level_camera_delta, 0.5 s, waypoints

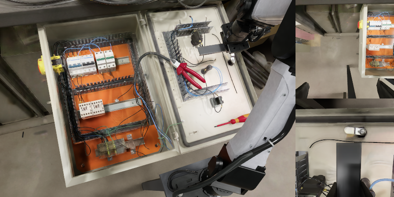R 378 572 481, 23 93 28, 29 21 -93, 29. L -328 231 128, -16 88 45, 96 2 29, 92. Camera 549, 13 91 40, 99 -15 0

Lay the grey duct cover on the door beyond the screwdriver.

R582559326495481499485 L500500500500500500500
